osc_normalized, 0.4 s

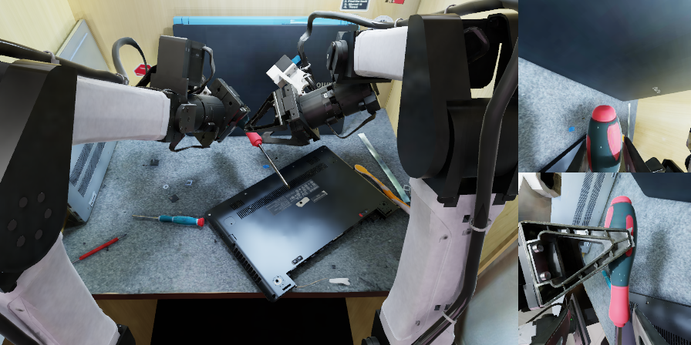R 367 -19 144, 3 87 -50, 37 -47 -80, 55. L 424 17 132, 65 -49 -58, 22 -62 76, 30. Camera -91 -4 574, 65 -2 -76, -2 -100 1

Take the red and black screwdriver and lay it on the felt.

[-0.070, -0.273, 0.104, -0.007, -0.180, -0.002, -0.20, -0.010, 0.087, -0.003, 0.028, 0.074, 0.100, 1.00]
